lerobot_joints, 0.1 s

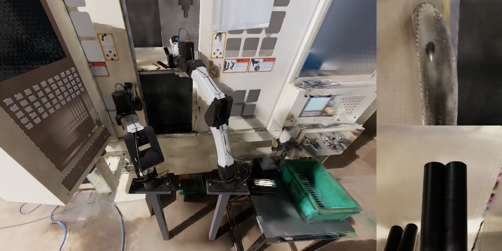R joints 31 119 144 -30 -1 0, 495 110 639, 84 53 -7, 53 -85 -1, 23. L joints 31 58 44 8 35 4, 344 296 465, 99 -6 -9, -6 -100 0, 12. Camera -408 -1 869, 78 1 -62, 1 -100 0
{"right_j1.pos": 31.3, "right_j2.pos": 118.5, "right_j3.pos": 144.4, "right_j4.pos": -30.1, "right_j5.pos": -0.9, "right_j6.pos": 0.2, "right_grip.pos": 25, "left_j1.pos": 31.4, "left_j2.pos": 58.0, "left_j3.pos": 44.5, "left_j4.pos": 7.6, "left_j5.pos": 34.8, "left_j6.pos": 3.6, "left_grip.pos": 13}

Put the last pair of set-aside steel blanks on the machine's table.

{"right_j1.pos": 31.4, "right_j2.pos": 120.4, "right_j3.pos": 140.9, "right_j4.pos": -31.1, "right_j5.pos": -0.9, "right_j6.pos": 0.1, "right_grip.pos": 40, "left_j1.pos": 33.7, "left_j2.pos": 58.8, "left_j3.pos": 45.3, "left_j4.pos": 7.3, "left_j5.pos": 30.0, "left_j6.pos": 2.9, "left_grip.pos": 0}
